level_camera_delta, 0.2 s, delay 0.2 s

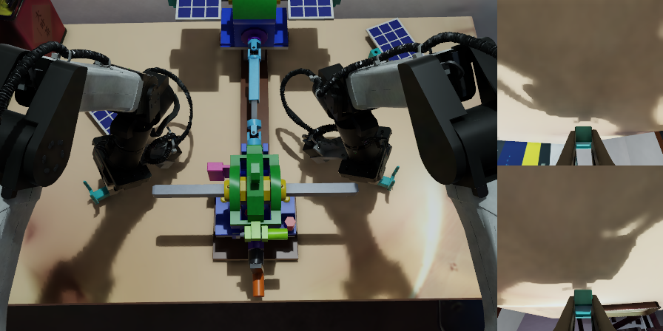R 221 823 352, 36 92 -14, 37 -1 93, 15. L -254 823 334, -40 89 -23, 51 1 -86, 15. Camera 856, -1 91 41, 100 1 0

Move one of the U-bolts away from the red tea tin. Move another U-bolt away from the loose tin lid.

R500512501500499503485 L501513500500501499485
